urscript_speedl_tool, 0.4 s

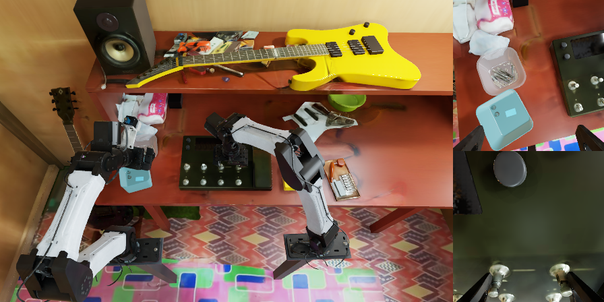R 12 905 479, -2 100 0, 100 2 -4, 76. L -282 756 442, 14 80 58, 97 0 -23, 94. Camera 958, 0 86 51, 100 0 0

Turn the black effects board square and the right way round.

speedl(in_tool([0.003, 0.002, 0.000, 0.01, 0.00, 0.01]), a=5) # right
rq_move(144) # right
speedl(in_tool([0.000, 0.000, 0.000, 0.00, 0.00, 0.00]), a=5) # left
rq_move(1) # left
